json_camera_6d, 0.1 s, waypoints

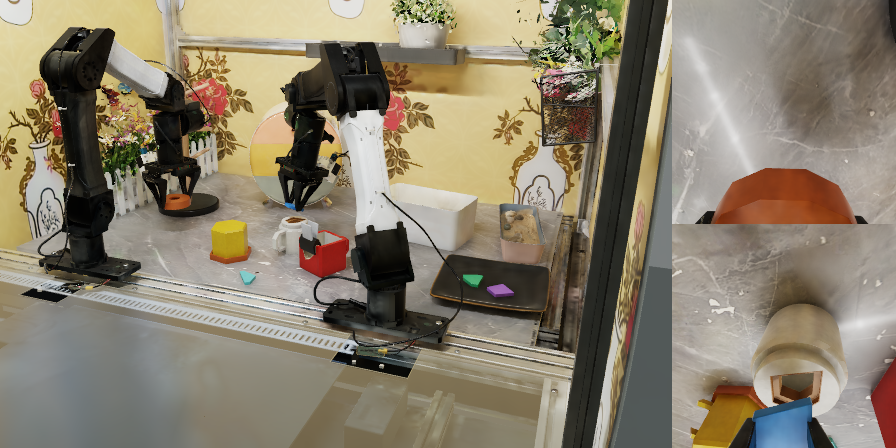R -88 -46 1359, -21 92 34, 75 38 -55, 29. L -371 -58 1453, 0 94 34, 63 -27 73, 68. Camera 528, 0 -94 -34
{"right": {"position": [-0.088, -0.046, 1.359], "rotation": [0.631, -0.139, 0.763, 0.746, 0.378, -0.548], "gripper": 0.029}, "left": {"position": [-0.371, -0.058, 1.453], "rotation": [-0.777, -0.216, 0.591, 0.629, -0.269, 0.729], "gripper": 0.068}}

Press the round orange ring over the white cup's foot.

{"right": {"position": [-0.087, -0.030, 1.364], "rotation": [0.630, -0.129, 0.765, 0.747, 0.367, -0.554], "gripper": 0.022}, "left": {"position": [-0.370, -0.057, 1.453], "rotation": [-0.774, -0.215, 0.596, 0.633, -0.271, 0.725], "gripper": 0.057}}
